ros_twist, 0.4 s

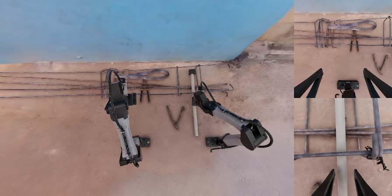R 325 -153 60, 49 -3 -87, -4 -100 1, 45. L 277 356 320, 45 0 -89, 0 -100 0, 93. Camera 70 229 1076, 25 0 -97, -1 -100 0

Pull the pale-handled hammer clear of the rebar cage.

right_twist: {linear: {x: 0.026, y: 0.003, z: -0.049}, angular: {x: -0.01, y: 0.01, z: 0.01}}
right_gripper: {position: 0.046}
left_twist: {linear: {x: 0.000, y: 0.000, z: 0.000}, angular: {x: 0.00, y: 0.00, z: 0.00}}
left_gripper: {position: 0.093}
